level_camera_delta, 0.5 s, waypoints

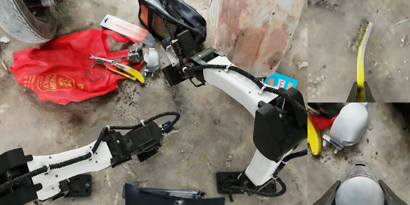R 102 773 348, -24 93 28, 84 5 54, 58. L 29 801 112, 43 87 24, 48 0 -88, 9. Camera 834, 4 96 29, 100 -4 0

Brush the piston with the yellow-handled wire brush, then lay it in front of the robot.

R510511502501502493459 L493517495498503504491
